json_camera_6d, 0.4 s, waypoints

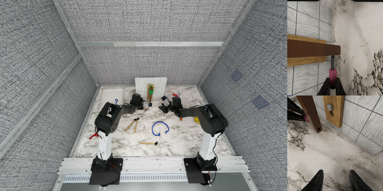R 164 97 907, -60 -8 80, 69 -55 46, 45. L 7 65 919, 48 -10 87, 1 99 11, 11. Camera 796, 0 -64 -77
{"right": {"position": [0.164, 0.097, 0.907], "rotation": [-0.398, -0.832, -0.388, 0.695, -0.549, 0.465], "gripper": 0.045}, "left": {"position": [0.007, 0.065, 0.919], "rotation": [0.877, 0.041, -0.480, 0.012, 0.994, 0.107], "gripper": 0.011}}

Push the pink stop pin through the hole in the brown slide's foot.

{"right": {"position": [0.164, 0.097, 0.906], "rotation": [-0.392, -0.830, -0.397, 0.698, -0.550, 0.459], "gripper": 0.045}, "left": {"position": [0.010, 0.066, 0.919], "rotation": [0.881, 0.046, -0.471, 0.005, 0.994, 0.107], "gripper": 0.000}}
